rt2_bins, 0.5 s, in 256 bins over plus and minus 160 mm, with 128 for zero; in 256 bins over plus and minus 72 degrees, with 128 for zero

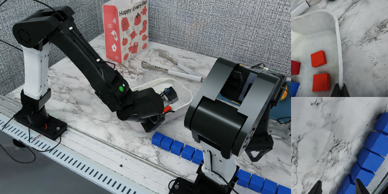R 182 -367 78, 5 -18 -98, -91 -41 3, 44. L 196 -69 62, 74 -24 -62, -50 -82 -27, 5. Camera -366 -326 658, 67 38 -64, 49 -87 0

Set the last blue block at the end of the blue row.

0 175 215 142 125 126 184 138 128 128 128 128 128 128 248
